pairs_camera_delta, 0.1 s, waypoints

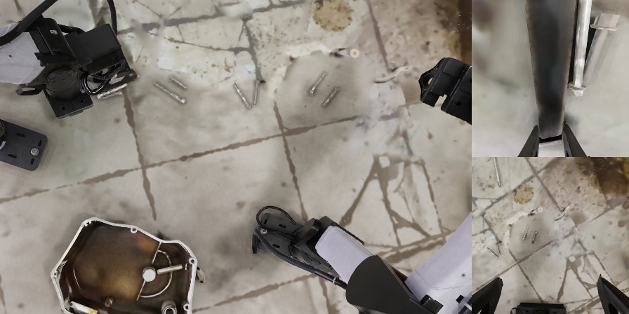R 316 -95 645, -4 -32 95, 92 35 16, 92. L -312 -111 833, -24 13 96, 42 91 -1, 22. Camera 874, 18 -10 -98

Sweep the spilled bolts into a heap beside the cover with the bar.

R: position x=+0 y=+0 z=+0 | L: position x=+10 y=+25 z=-1 rotation rx=-1.9 ry=-0.6 rz=+6.0 grip=-22
